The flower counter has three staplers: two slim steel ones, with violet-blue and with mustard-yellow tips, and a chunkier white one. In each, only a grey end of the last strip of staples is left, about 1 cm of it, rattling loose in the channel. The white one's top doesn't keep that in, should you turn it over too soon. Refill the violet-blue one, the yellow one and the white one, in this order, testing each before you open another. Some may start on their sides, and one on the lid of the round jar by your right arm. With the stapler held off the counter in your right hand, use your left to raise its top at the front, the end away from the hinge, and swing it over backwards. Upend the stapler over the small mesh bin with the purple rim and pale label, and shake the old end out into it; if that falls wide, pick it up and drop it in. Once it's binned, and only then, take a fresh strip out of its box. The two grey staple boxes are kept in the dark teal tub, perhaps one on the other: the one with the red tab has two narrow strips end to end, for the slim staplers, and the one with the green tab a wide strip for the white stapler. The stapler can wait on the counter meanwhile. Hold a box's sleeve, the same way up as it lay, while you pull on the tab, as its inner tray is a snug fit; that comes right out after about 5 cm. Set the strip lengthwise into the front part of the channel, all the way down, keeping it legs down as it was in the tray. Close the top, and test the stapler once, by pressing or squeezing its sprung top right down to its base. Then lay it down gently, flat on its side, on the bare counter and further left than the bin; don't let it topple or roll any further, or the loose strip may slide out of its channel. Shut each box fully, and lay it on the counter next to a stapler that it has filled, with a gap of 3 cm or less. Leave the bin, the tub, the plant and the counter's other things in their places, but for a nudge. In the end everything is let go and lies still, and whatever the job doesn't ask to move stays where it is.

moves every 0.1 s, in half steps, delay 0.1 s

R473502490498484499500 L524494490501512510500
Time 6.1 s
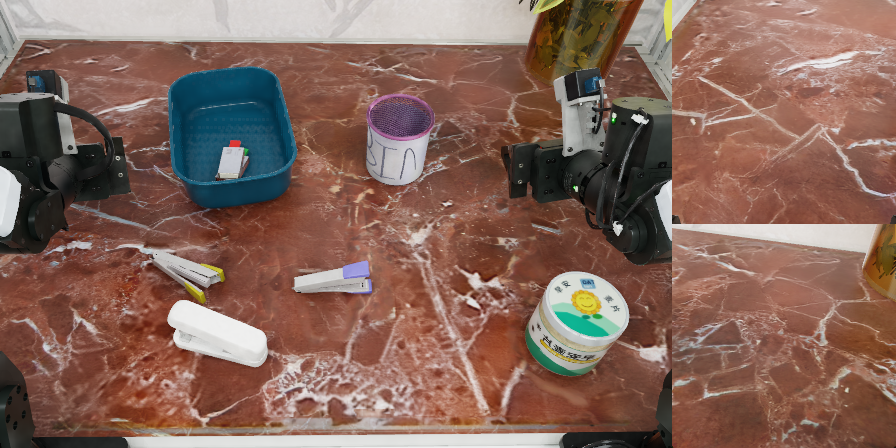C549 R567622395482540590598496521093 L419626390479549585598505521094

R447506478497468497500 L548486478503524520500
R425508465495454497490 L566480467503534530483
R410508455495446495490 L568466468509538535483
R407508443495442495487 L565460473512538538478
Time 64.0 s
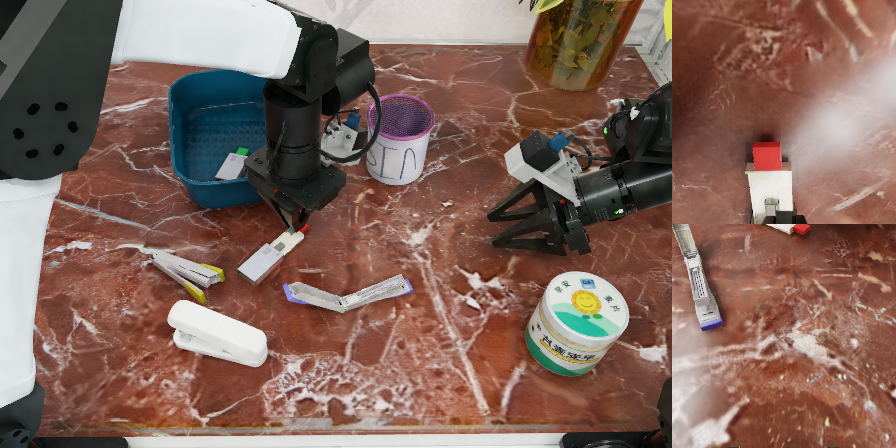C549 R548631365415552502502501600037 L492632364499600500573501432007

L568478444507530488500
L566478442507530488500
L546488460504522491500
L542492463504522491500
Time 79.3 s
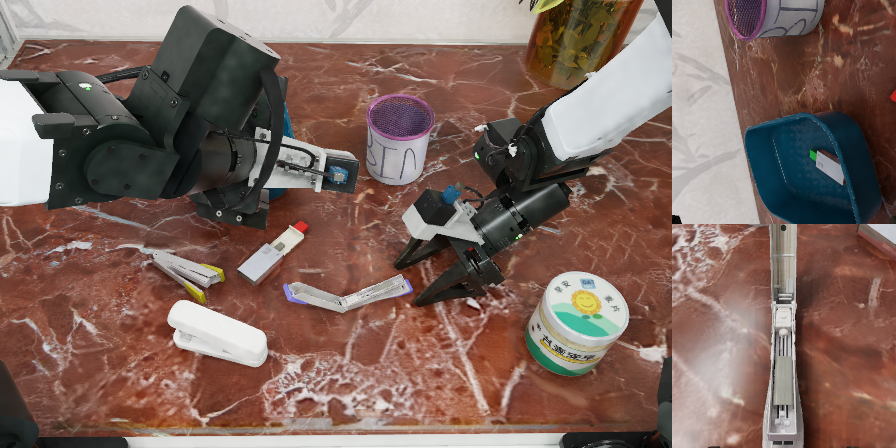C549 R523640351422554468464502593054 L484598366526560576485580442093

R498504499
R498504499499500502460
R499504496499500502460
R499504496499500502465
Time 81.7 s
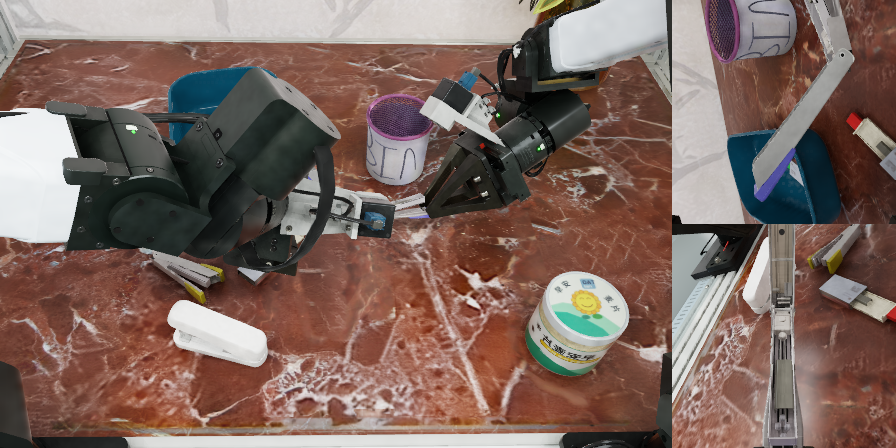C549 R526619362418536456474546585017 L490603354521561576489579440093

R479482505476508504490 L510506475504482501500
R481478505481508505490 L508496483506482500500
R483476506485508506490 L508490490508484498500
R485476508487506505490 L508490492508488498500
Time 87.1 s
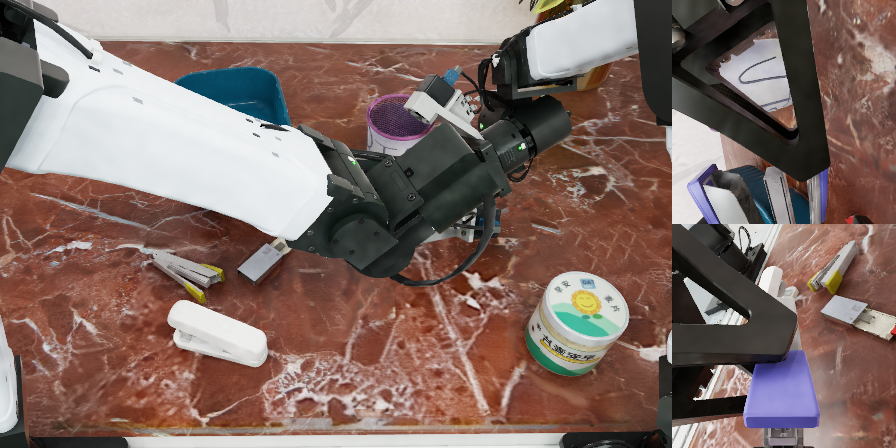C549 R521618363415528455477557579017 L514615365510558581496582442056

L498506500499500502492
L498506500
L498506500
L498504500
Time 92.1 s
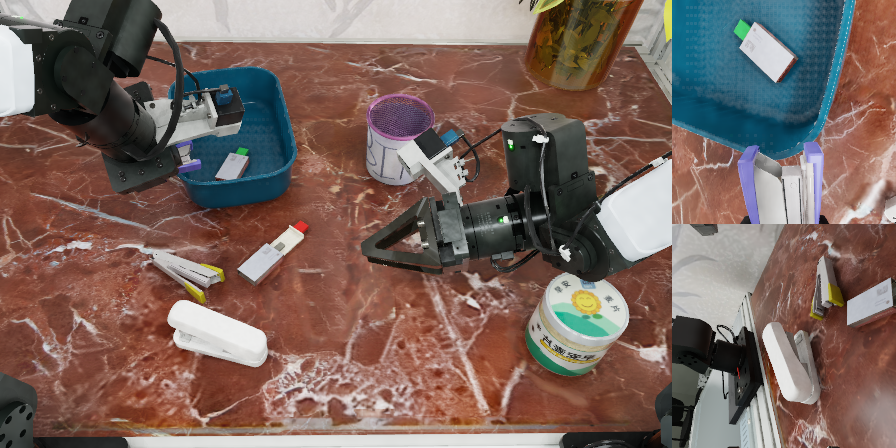C549 R506614342403524499521588543038 L449614375509587548539541418025

R491440554511532520500 L445520502472506480500
R498454540512522516500 L452538498468504479500
R499462527514514513500 L458548496467504477500
R497464521516510513500 L464550495469504475500
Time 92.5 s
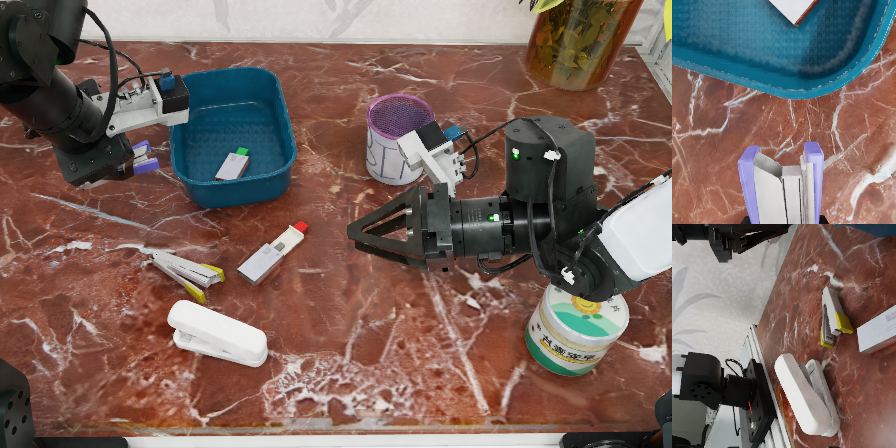C549 R505611347403521509523589539038 L438618376513592538546528416025

R498466515517508512500 L478562493471502474500
R498470509515504511500 L490568494471502474500
R499478504513502509500 L500574494473502474500
R499482502510500506500 L508564498483502480500
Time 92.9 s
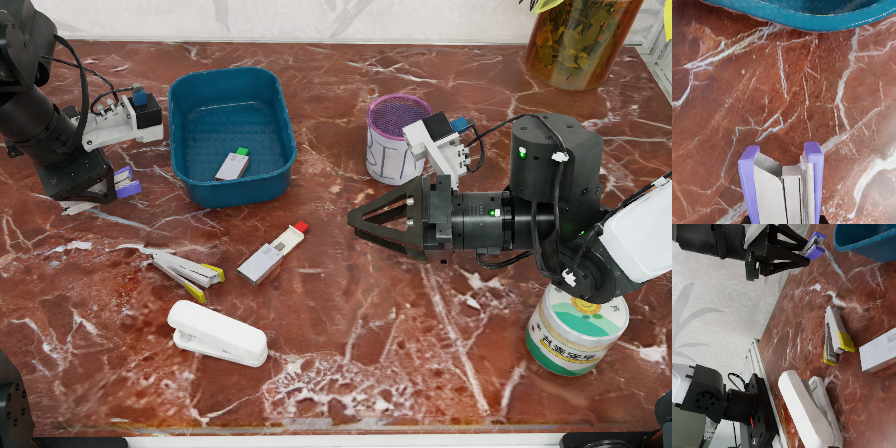C549 R505608349402517514521588542038 L431630376519595524552510416025

R498490500507498502500 L511550501494504485500
L515534502499506488500
L515532494499506488500
L516526488495506489500
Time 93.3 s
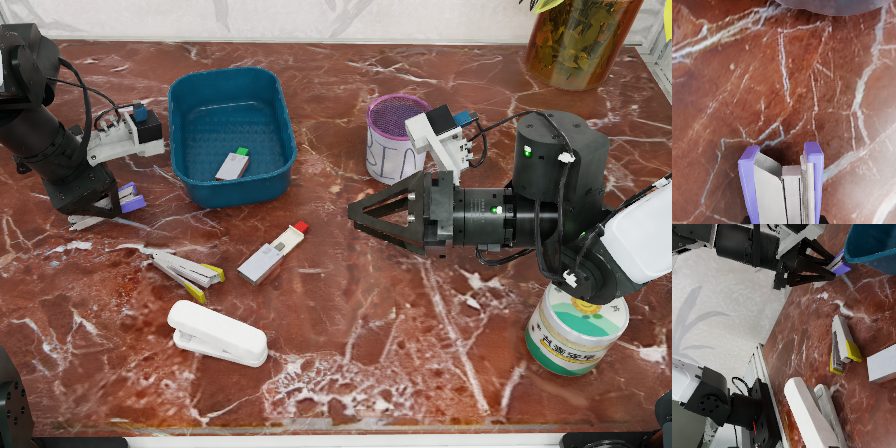C549 R505607349402515514520588544038 L430637377522595521554506416025

L515518486495506489500
L513512486494506491500
L513512484494506491500
L514512482491506490500
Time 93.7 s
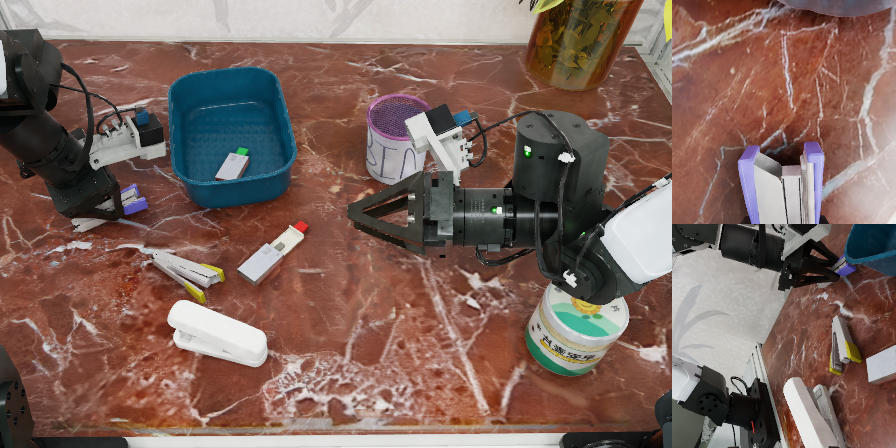C549 R505606349402515514520587545038 L431638378523595522554507416025

L514512482491506490500
L512512483492506492514
L508508483494504493500
L503504489497502497496
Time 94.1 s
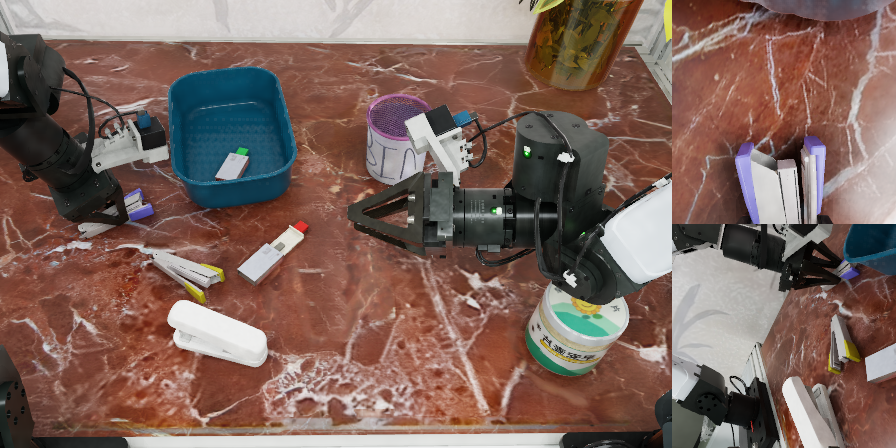C549 R505607349402515514520587545038 L432639377526594520552504415033

L501504489496502499488
L500502494498500500493
L499502496
hold
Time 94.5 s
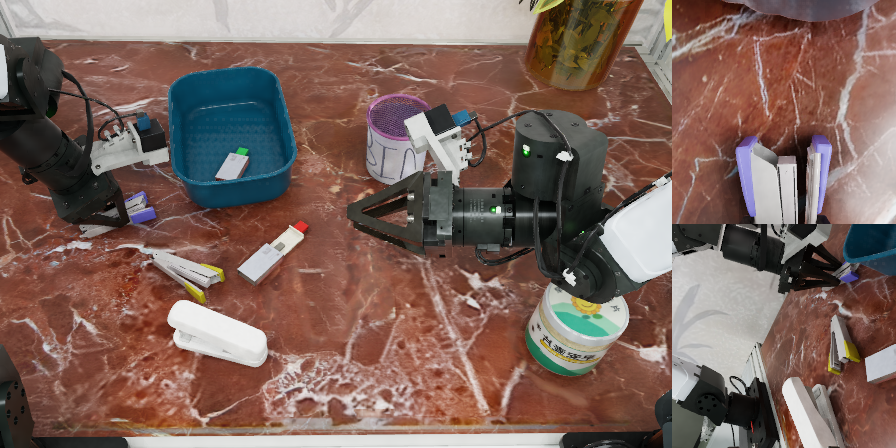C549 R505607349402515514520587545038 L432640376527594519552502414026

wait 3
L498500499498500500508
L498498500500500500508
L498498500500500502505
L499498502
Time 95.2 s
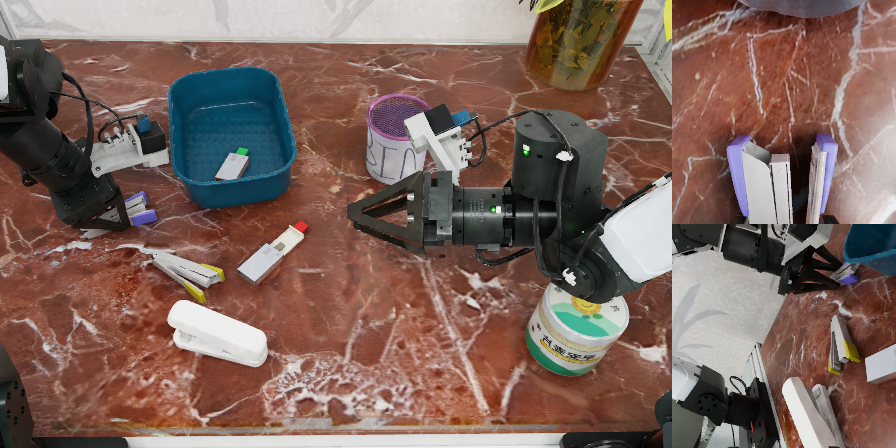C549 R505607349402515514520587545038 L433640375528594518552502414033

L499498502
L499498502
L499498502500500502519
L499498502500500502519
L499498502500500502510
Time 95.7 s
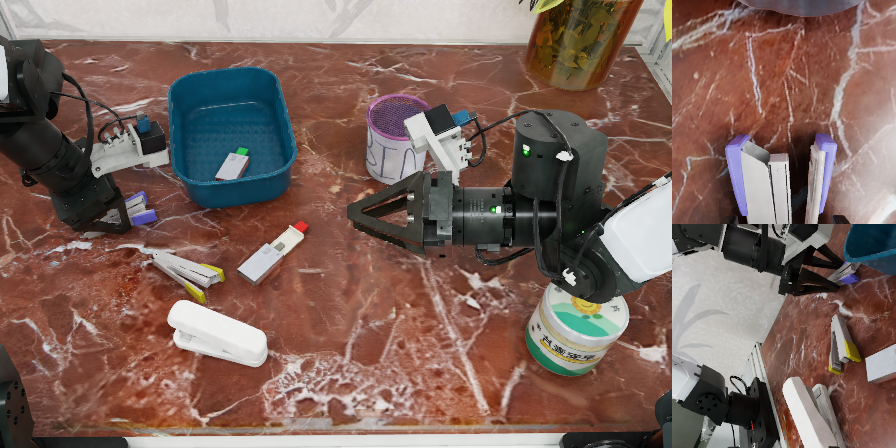C549 R505607349402515514520587545038 L433640375527594518552502414047

L499498504
L499498504
L501498504
L496484501
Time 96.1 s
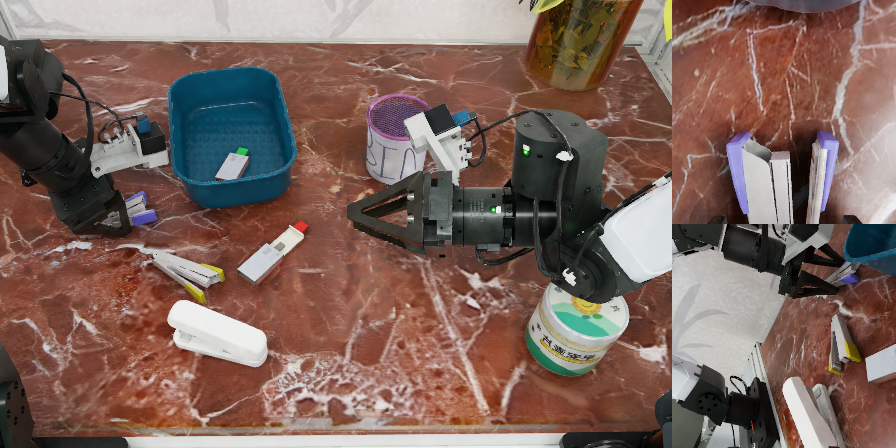C549 R505607349402515514520587545038 L432640375527595518552502414052

L493472498
L491462498
L488454501
L486454503
L488460501
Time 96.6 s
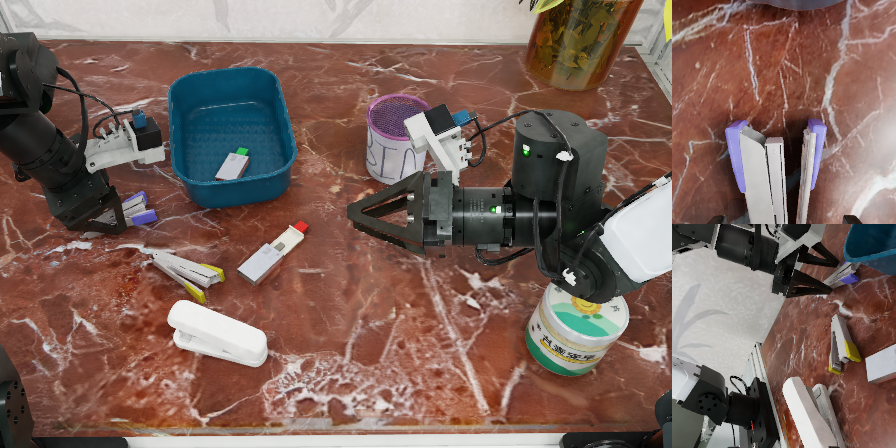C549 R505607349402515514520587545038 L431637374527595517552501414052

L490466501
L492468500
L490466502
L491464504
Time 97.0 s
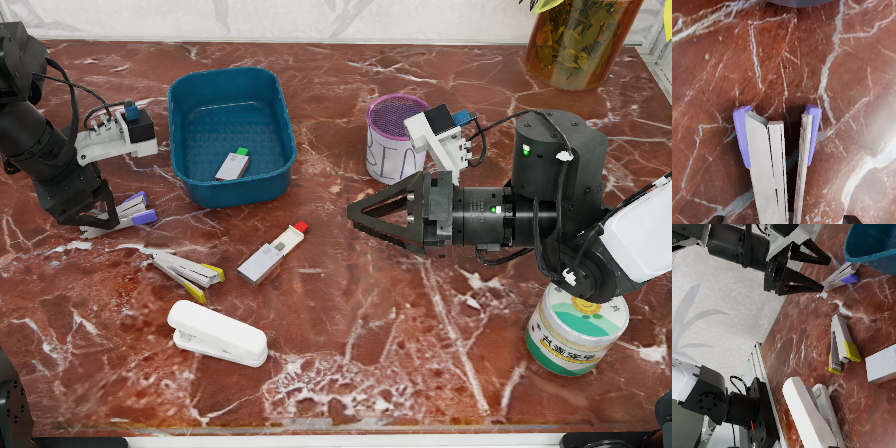C549 R505607349402515514520587545038 L430633373527595516552500414052

L493470506
L495476505
L497482505
L496484507
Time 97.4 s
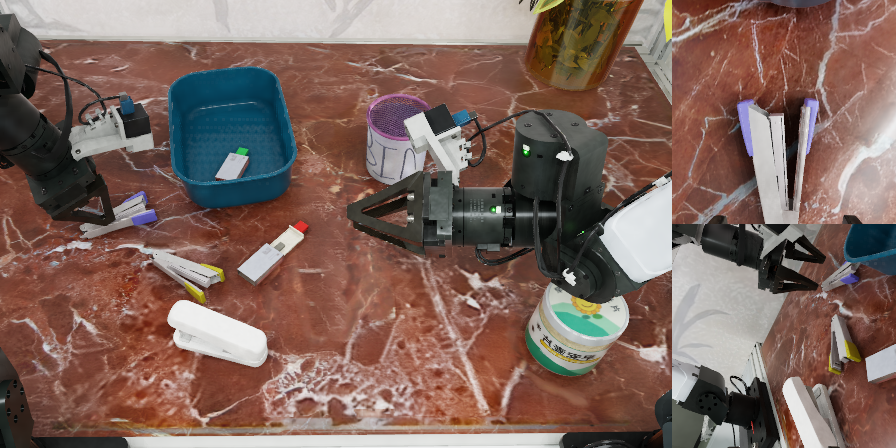C549 R505607349402515514520587545038 L430632373527595516552500414052

L496484507506500499500
L496482509506500499500
L498484509506500499500
L500488508
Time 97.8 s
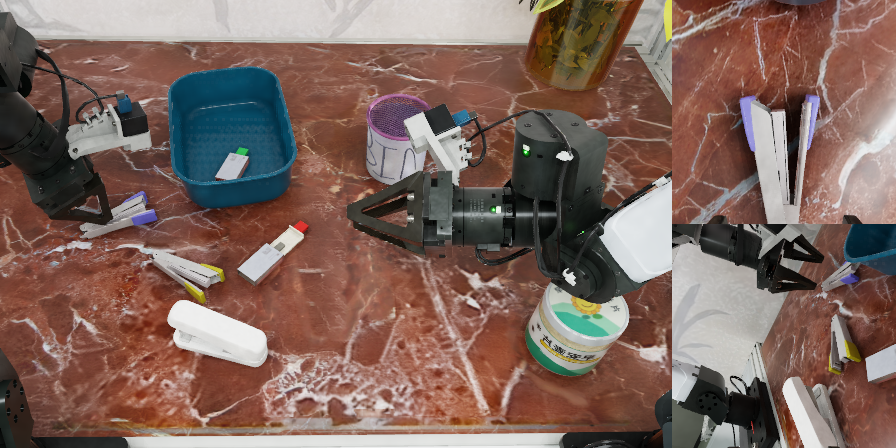C549 R505607349402515514520587545038 L429631373526595517552501415052

L503494503
hold
hold
hold
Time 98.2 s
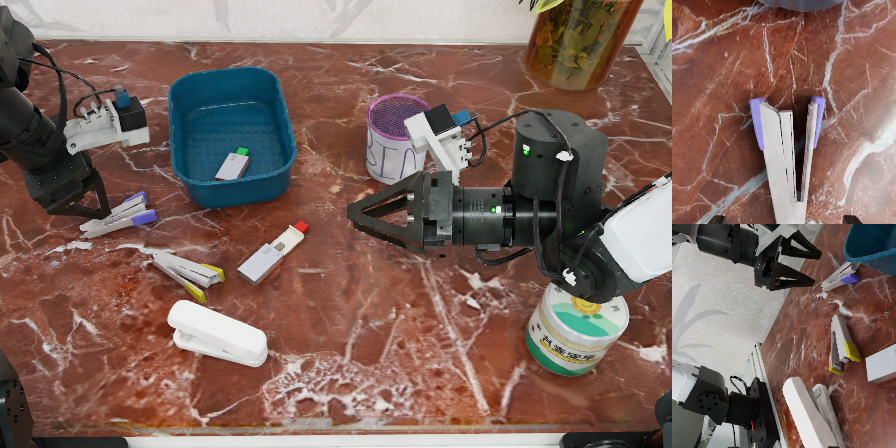C549 R505607349402515514520587545038 L429630374526595519552502414052

hold
hold
hold
hold
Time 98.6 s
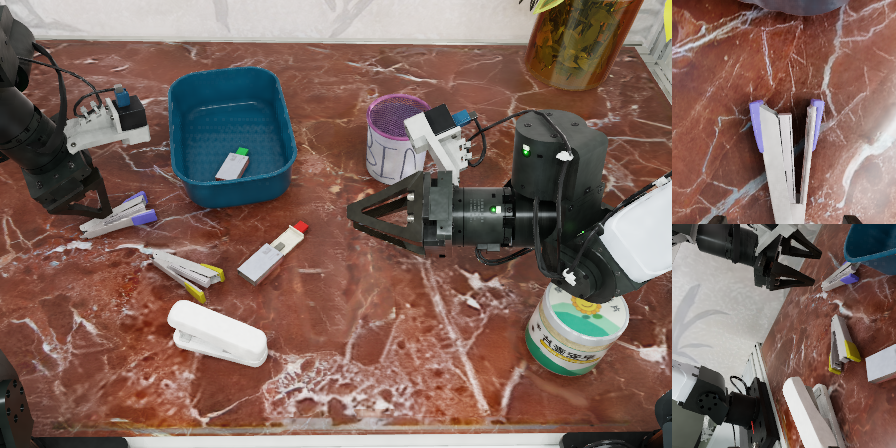C549 R505607349402515514520587545038 L429629374527594519552502414052

L510498491499516504500
L521496484501530510500
L531492476500544515500
L536490470500550516500
L535488466499554521495
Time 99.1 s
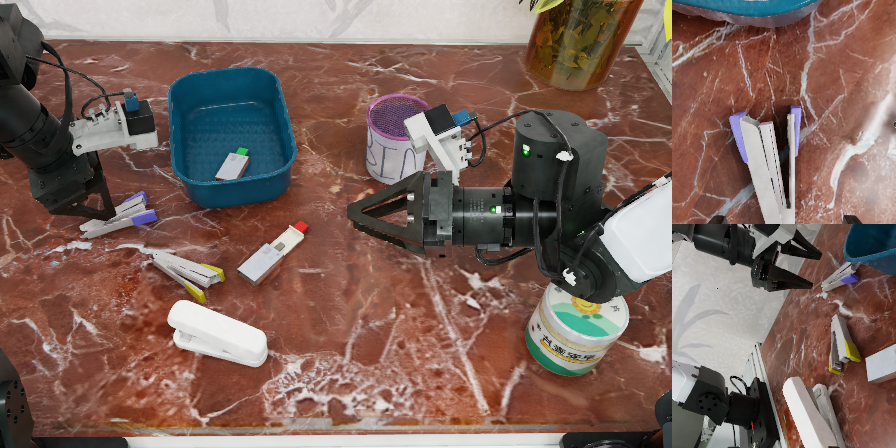C549 R505607349402515514520587545038 L433628372528595516540504408052

L531488466498554523495
L530490464498554523495
L528490462498554523500
L527492460498554523500
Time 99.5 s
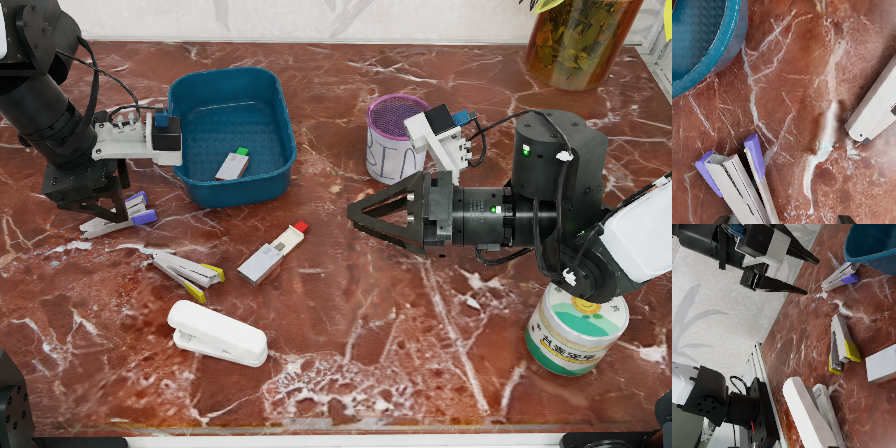C549 R505607349402515514520587545038 L439626368524597510514507401046

L525490461498554525500
L524492465498554525500
L518494467498552525500
L508498475497538519500
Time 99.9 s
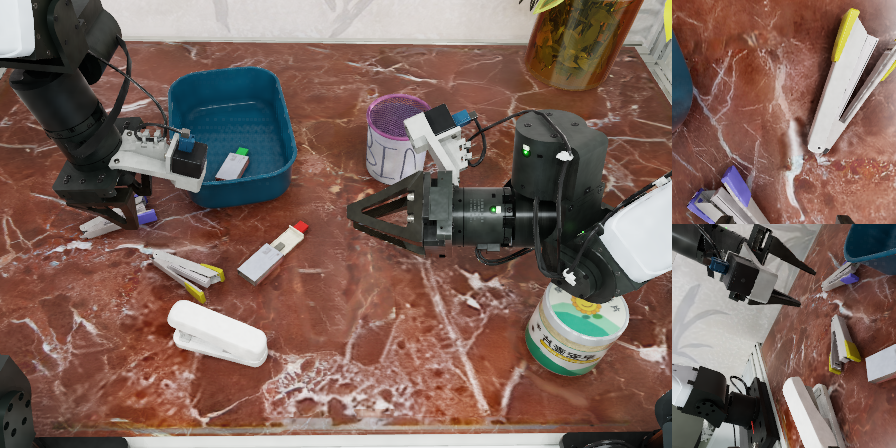C549 R505607349402515514520587545038 L445624364518598505486507401045

L504500476499536519500
L503500479499534519500
L505500480499534519500
L504502483499538519500
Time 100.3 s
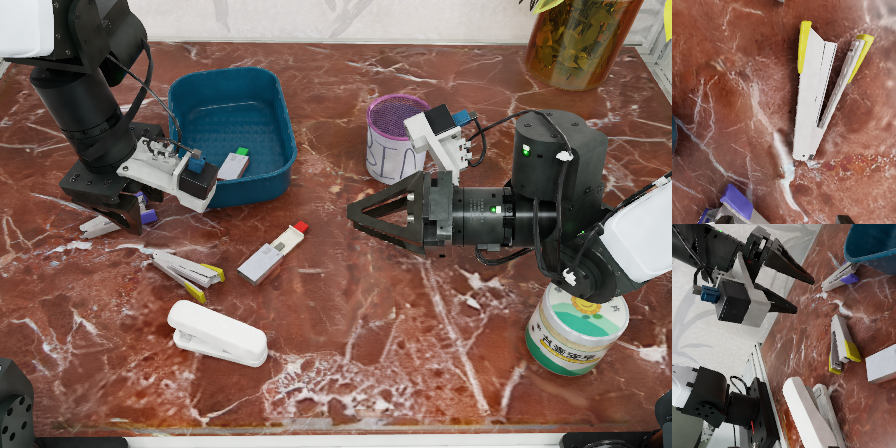C549 R505607349402515514520587545038 L448623361513599502468506405045

L502504483499540521500
L498506484499536519500
L496510484497540521500
L495516487498544523500
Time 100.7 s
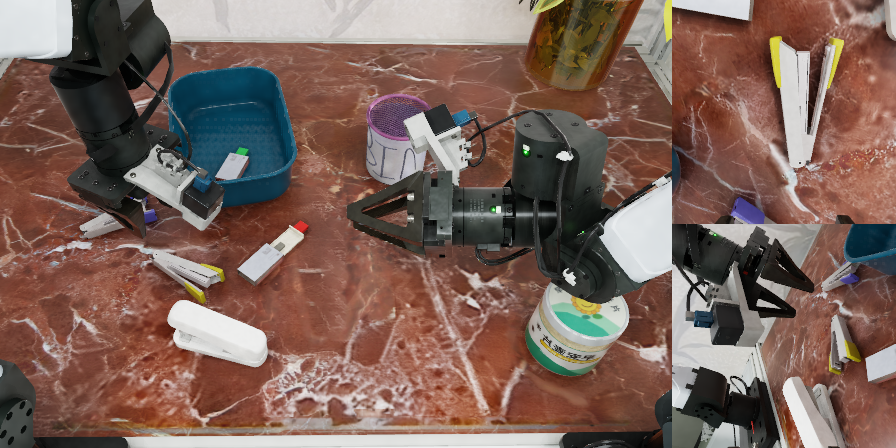C549 R505607349402515514520587545038 L450623360508600501450505414045

L493514489497536519500
L492514492496524516500
L488514493495512514500
L488514493495506512500
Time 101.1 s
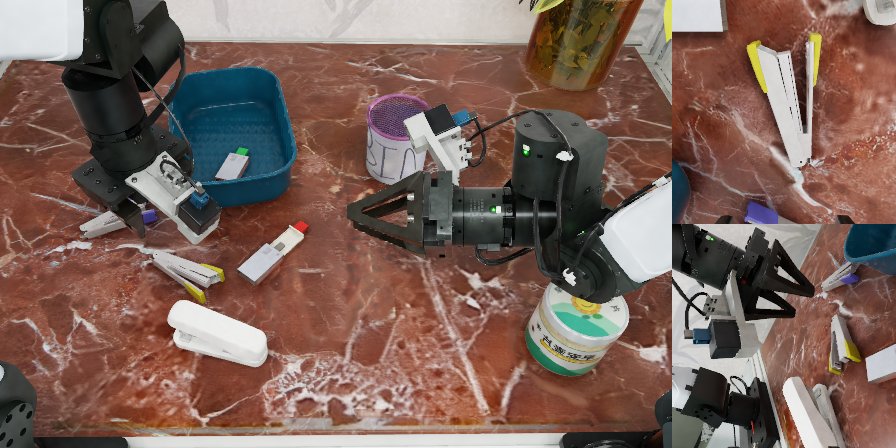C549 R505607349402515514520587545038 L451623360504600502439504421045

L490516492494504510500
L490514492494504510500
L492514492494502508500
L494508491496502507500
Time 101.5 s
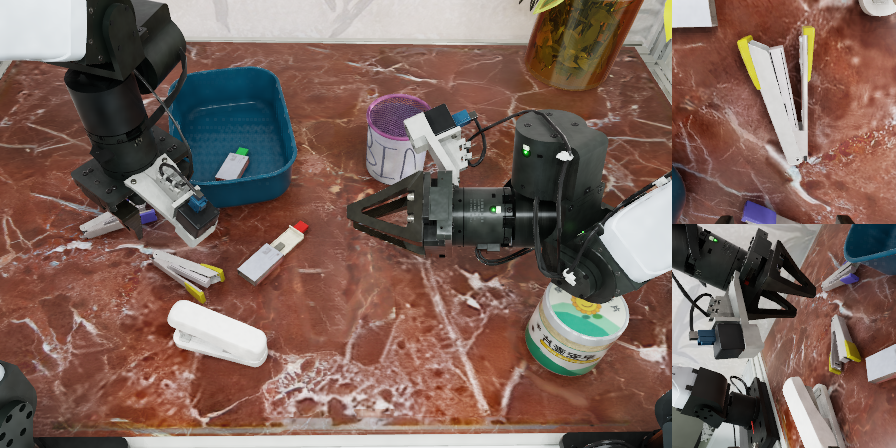C549 R505607349402515514520587545038 L450623360502600501437501422045

L496504493
L499502494
L499502496
hold
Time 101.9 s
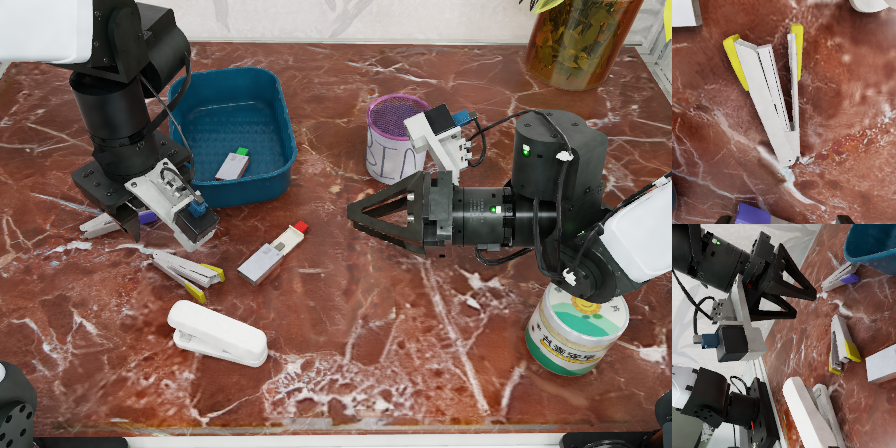C549 R505607349402515514520587545038 L449624359499600500436499423045

hold
R501500471 L496522501
R501500440 L493542504
R504504443 L489560507500498498500
R504508468 L487566514
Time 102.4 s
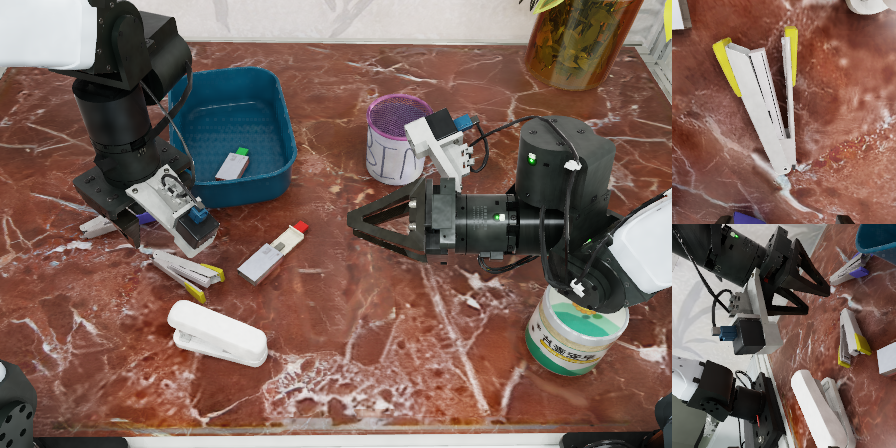C549 R505605344402514512518587546038 L449627358498600498436497423045

R504512499497508497500 L490548519505498497500
R505516503495508497500 L497532521507498496500
R504514501495506497500 L501514518507498496500
R504514499 L499508513505498497500
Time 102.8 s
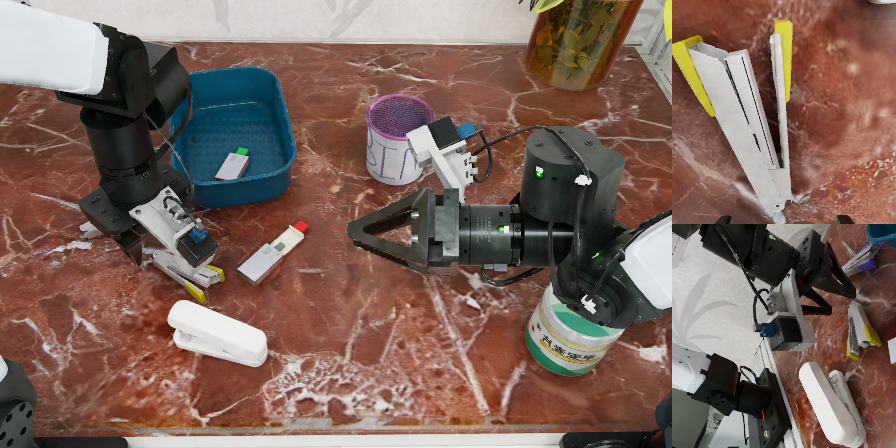C549 R505605342402514513518587546038 L448635359498600497437497423045

R503514497 L498514507
R501510498 L497520505
R501508498 L497528503
R500504500 L497534505
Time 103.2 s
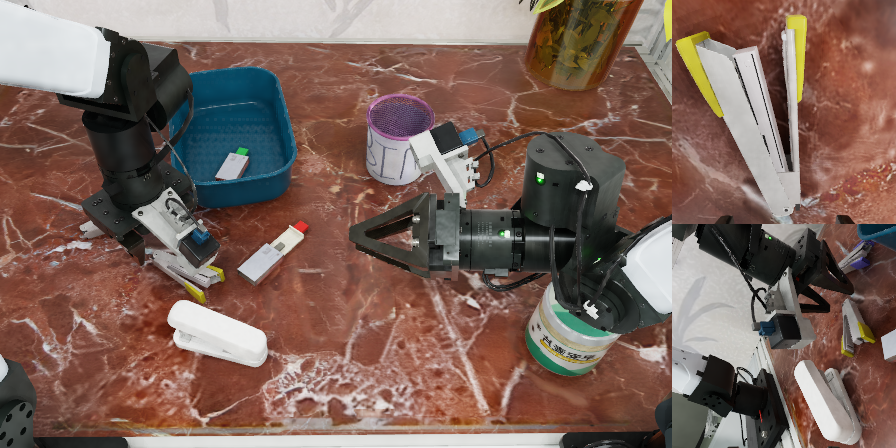C549 R505606342402515514520587545038 L448636359498600498437497423045

L498530507
L498524507
L498514509
L498508507
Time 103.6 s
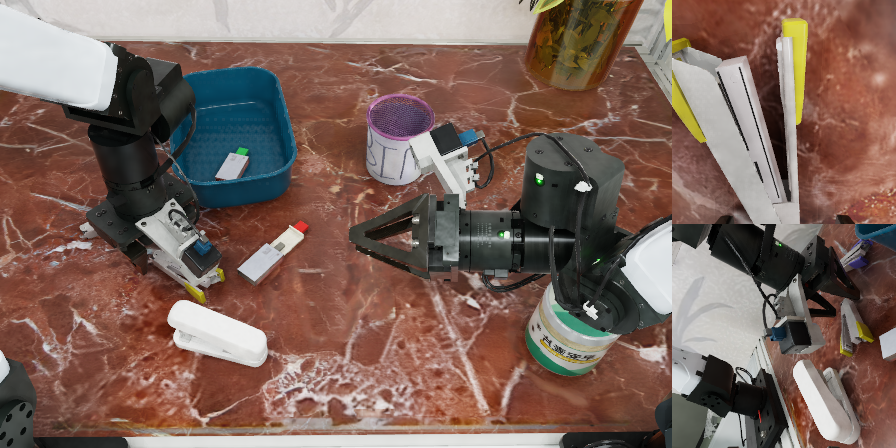C549 R505606342402515514520587544038 L448640359498600497437497423045

L498506507
L497506505
L497506503501498498495
L497506503501498498495
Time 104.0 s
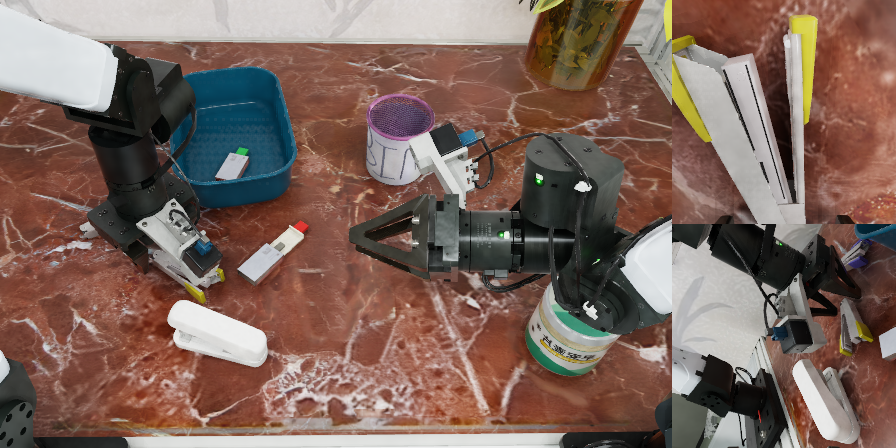C549 R505607342402515514520587544038 L448640360498600498437498423044

L499504502501498498495
L500504500501500498495
L502502500501500498495
hold
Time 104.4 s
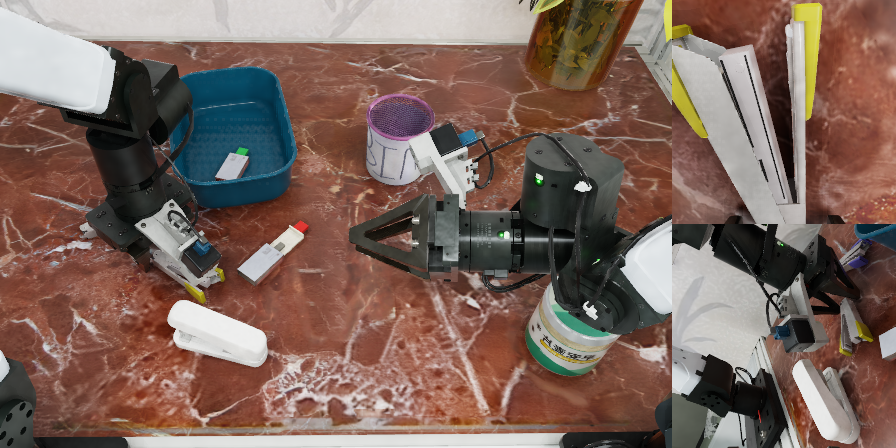C549 R505607342402515514520587544038 L447641360499600499437498422037

hold
L502498501
hold
L502498500500500500495
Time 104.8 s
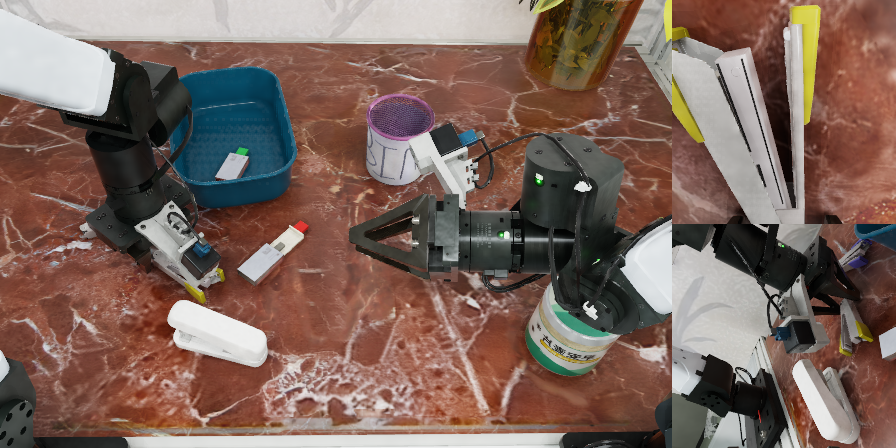C549 R505607342402515514520587544038 L447641360499600499437499422035

L500498500500500500495
L500498500500500500495
hold
hold
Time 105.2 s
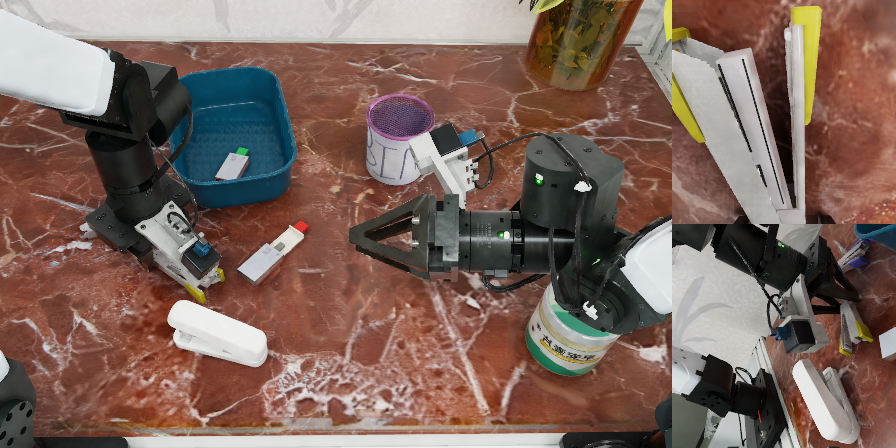C549 R505607342402515514520587544038 L447641360499600499437499422029

hold
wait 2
L500498500500500500495
L500498500500500500495
L500498500500500500495
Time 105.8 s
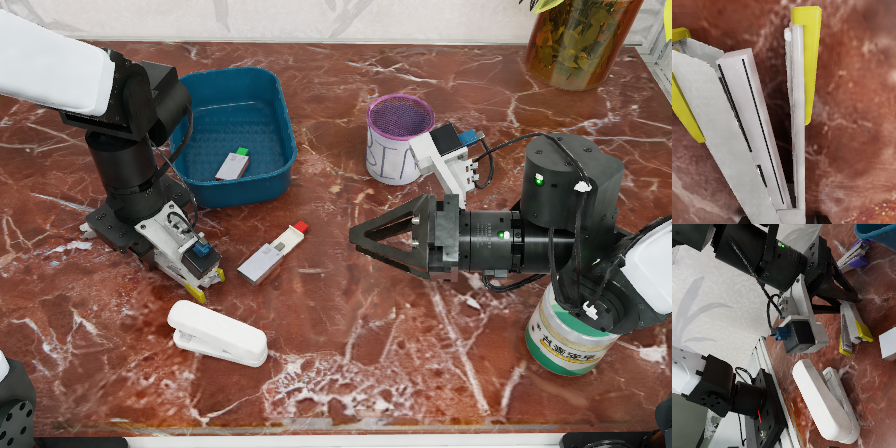C549 R505607342402515514520587544038 L447641360499600499437499422026

hold
hold
hold
hold
